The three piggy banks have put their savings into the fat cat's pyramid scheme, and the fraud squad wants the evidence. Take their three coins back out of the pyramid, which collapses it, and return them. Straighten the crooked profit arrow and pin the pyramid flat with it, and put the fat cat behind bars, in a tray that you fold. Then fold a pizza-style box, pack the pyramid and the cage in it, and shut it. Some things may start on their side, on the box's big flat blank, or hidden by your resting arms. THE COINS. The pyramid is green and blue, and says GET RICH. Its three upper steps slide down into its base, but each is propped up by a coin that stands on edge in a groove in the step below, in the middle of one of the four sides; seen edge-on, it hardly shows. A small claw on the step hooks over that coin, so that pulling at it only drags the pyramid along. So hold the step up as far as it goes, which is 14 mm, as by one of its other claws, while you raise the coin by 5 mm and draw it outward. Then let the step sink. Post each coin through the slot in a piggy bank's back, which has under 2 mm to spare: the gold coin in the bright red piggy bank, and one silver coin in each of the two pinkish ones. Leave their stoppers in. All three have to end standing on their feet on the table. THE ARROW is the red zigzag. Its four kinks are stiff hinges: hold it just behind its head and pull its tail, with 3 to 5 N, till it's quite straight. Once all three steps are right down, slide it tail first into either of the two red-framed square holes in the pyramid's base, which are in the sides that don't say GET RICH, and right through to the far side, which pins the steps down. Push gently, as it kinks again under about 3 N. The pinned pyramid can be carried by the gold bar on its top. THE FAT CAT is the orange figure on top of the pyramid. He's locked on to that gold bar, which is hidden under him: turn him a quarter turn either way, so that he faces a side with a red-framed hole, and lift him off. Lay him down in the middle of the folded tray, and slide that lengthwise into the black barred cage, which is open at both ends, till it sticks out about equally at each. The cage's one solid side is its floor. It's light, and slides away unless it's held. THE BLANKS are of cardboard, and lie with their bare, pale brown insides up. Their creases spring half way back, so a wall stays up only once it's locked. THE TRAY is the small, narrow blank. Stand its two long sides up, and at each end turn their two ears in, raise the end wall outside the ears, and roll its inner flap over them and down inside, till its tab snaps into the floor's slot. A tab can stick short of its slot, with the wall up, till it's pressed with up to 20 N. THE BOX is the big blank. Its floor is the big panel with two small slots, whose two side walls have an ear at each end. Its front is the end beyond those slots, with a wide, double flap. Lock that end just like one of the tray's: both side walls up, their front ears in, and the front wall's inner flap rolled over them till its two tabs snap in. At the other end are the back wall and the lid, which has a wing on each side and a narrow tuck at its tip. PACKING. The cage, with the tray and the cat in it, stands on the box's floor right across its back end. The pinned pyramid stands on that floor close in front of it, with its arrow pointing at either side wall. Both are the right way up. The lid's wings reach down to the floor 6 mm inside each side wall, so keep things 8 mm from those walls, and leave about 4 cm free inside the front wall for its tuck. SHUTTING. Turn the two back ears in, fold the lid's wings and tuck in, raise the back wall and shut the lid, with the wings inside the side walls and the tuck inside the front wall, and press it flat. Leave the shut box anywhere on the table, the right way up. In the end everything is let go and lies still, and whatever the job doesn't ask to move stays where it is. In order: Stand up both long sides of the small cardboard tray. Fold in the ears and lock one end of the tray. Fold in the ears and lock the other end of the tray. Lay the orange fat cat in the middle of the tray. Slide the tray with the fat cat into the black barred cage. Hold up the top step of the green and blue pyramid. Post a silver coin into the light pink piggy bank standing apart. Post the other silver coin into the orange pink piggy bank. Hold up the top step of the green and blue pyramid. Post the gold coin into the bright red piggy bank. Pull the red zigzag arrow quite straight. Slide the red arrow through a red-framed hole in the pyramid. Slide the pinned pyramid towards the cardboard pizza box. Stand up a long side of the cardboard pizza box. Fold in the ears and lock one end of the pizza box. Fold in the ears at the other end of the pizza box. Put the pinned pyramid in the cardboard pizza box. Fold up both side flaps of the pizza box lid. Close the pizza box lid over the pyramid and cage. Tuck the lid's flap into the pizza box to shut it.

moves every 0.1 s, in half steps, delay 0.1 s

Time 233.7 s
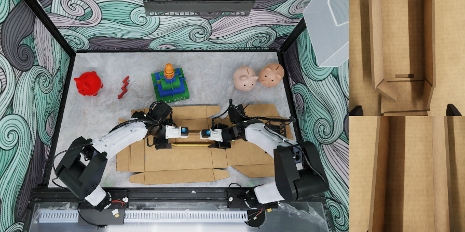C569 R537721306442582499499501600056 L493715307538592499499499400080

L503504508
L502500506
L502498503
hold
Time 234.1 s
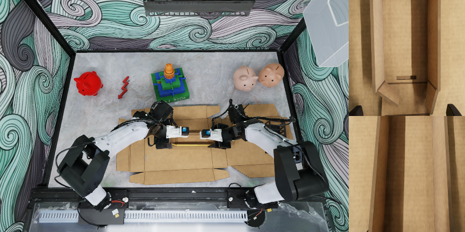C569 R537721306442582499499501600056 L494716308538593499500499400080

hold
L507500499503500500486
L510502497503500500486
L510502497502500499481
L504502499500498500489
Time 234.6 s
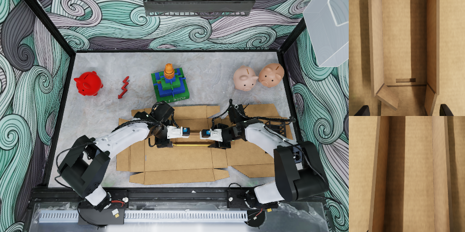C569 R537721306442582499499501600056 L495716307538593500500500400061

L498504501500498500483
L497506500500498500488
L501502502500500500482
L506500505502500499488
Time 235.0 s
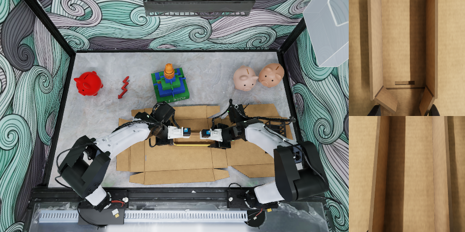C569 R537721306442582499499501600056 L495716307538593500500500400039

L508500504502500499483
L511500504502500499489
L509498505502500499493
L509498505
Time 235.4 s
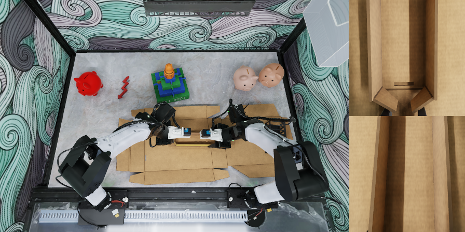C569 R537721306442582499499501600056 L496716307538593500500500400023

L493488498500500500513
L479480493500502500514
L478458494499502498508
L479436496
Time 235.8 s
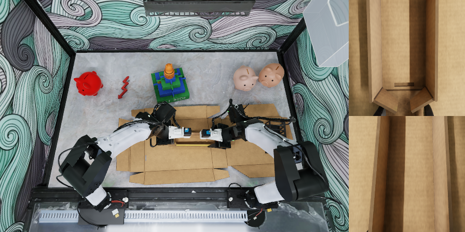C569 R537721306442582499499501600056 L495716307537593499500499400035

L476428496492484493500
L473428498484466492500
L465452491471446492500
L460474488461432492500
